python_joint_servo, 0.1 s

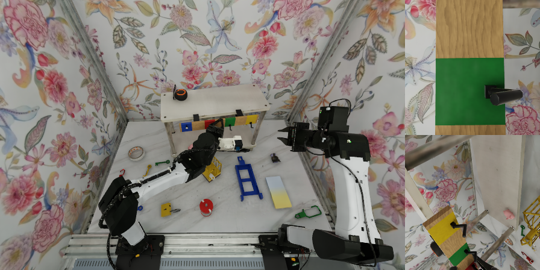R joints -8 74 98 -69 -28 89, 313 -266 363, 67 39 -63, -71 8 -70, 23. L joints -50 96 72 22 -27 88, 392 -40 337, 92 -38 -2, -2 0 -100, 46. Camera -110 31 878, 64 1 -77, 0 -100 -1
right.servo_j([-0.138, 1.298, 1.705, -1.201, -0.494, 1.555])
right.gripper.move(0.023)
left.servo_j([-0.873, 1.668, 1.260, 0.378, -0.477, 1.541])
left.gripper.move(0.046)

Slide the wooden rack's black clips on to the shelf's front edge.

right.gripper.move(0.024)
left.servo_j([-0.877, 1.661, 1.238, 0.392, -0.477, 1.542])
left.gripper.move(0.001)
